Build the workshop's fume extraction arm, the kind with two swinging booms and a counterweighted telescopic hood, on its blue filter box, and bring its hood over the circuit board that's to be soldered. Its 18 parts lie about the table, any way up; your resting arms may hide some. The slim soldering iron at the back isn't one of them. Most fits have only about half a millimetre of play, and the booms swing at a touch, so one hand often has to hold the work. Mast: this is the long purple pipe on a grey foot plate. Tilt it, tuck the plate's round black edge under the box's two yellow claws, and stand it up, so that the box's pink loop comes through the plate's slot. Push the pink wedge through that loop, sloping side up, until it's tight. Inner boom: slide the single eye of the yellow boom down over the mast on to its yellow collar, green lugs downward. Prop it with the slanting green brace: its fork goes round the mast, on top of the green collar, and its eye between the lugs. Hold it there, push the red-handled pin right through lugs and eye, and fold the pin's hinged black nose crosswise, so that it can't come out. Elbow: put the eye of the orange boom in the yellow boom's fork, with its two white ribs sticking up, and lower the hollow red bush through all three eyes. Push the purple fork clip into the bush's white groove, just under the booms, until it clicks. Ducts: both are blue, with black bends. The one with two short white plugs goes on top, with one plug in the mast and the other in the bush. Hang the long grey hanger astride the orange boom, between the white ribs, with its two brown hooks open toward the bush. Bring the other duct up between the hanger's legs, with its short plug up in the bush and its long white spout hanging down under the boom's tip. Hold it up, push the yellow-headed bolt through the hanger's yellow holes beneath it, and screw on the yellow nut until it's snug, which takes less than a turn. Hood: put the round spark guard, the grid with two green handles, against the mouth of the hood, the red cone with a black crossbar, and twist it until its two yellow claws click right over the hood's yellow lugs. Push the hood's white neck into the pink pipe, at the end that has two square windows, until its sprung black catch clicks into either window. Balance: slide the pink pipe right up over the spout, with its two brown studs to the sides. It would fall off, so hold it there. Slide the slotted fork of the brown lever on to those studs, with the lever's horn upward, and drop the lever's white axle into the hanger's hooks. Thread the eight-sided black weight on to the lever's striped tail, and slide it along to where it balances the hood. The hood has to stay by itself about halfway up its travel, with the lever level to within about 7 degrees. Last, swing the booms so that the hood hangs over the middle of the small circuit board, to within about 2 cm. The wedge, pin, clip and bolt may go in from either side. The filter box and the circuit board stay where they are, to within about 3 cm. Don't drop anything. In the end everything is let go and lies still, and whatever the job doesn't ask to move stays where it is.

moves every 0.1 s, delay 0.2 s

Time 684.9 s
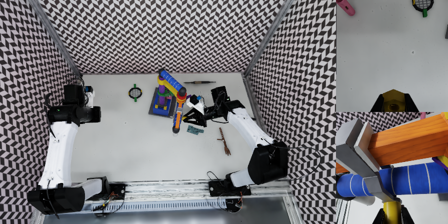C561 R519682341411545498511526596020 L419676342500589547600499503025

hold
L508501508502499495490
L515502517504498490490
L525504527506496484490
L533505535507496479490
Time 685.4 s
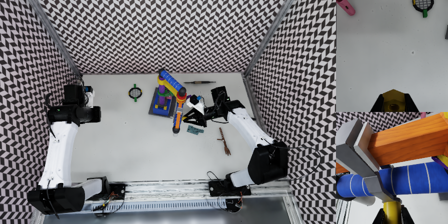C561 R519682341411545498511527596020 L419676342500588547600498504025

L529504530506497482490
L531501531507497480490
L535498533508497477490
L530498527506499481490
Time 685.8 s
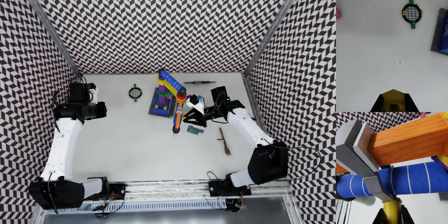C561 R519682341411545498512527596020 L425678349509586551598485508025

L533499528505499479490
L537498529505499476490
L544498530505500473490
L547498530504501471490
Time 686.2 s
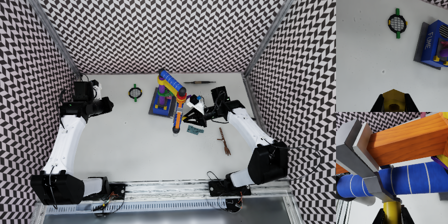C561 R519682341411545498512527596020 L433679357522579557593466511025

L548495527504501470490
L549493525503502469490
L549491521502503469490
L549490519501505469490
